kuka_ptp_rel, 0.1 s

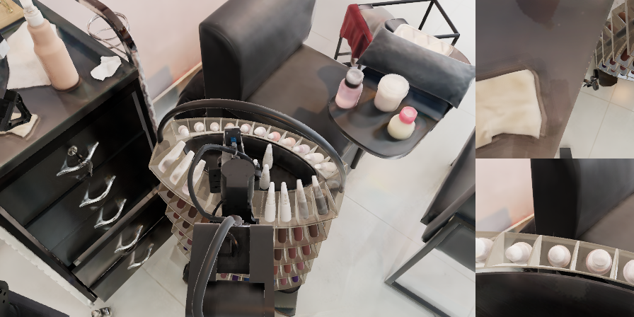R joints 18 108 42 47 -6 -2, 457 -61 787, 86 39 -31, 42 -91 0, 16. L joints 13 78 99 -85 5 11, 278 280 996, 45 1 -89, 2 -100 0, 92. Camera 6 -242 1522, 51 19 -84, 35 -94 0

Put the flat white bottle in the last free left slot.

R: PTP_REL {A1 1.04, A2 -0.81, A3 -0.55, A4 1.56, A5 2.22, A6 1.98}
R: GRIP(11.5)
